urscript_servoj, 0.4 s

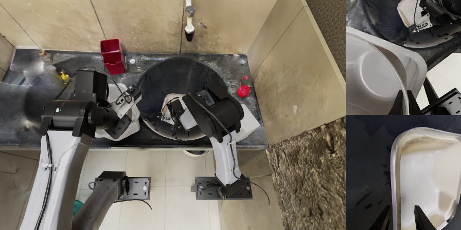R joints 30 126 43 19 12 -52, 332 -33 -124, 46 4 -89, 87 -20 44, 33. L joints -2 57 60 -72 8 39, 202 165 182, 34 -14 -93, -64 -75 -12, 6. Camera -5 14 701, 40 -2 -92, -1 -100 2
servoj([0.5227, 2.1918, 0.7509, 0.3280, 0.2008, -0.9120]) # right
rq_move(163) # right
servoj([-0.0374, 0.9910, 1.0557, -1.2652, 0.1430, 0.6758]) # left
rq_move(238) # left

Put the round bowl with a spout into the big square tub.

servoj([0.5225, 2.1955, 0.7571, 0.3254, 0.1998, -0.9220]) # right
rq_move(162) # right
servoj([-0.0127, 0.9815, 1.0220, -1.2141, 0.1568, 0.7198]) # left
rq_move(172) # left
